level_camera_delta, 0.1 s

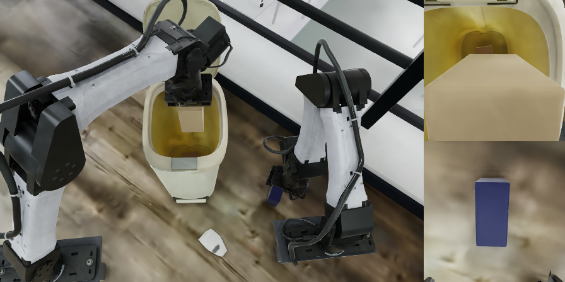R 280 932 305, 6 99 12, 93 -1 -38, 77. L -22 603 406, 5 97 24, 100 -5 2, 51. Camera 1088, 4 89 45, 100 -5 0

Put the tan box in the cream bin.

R498515500500502500499 L493546494497500501489
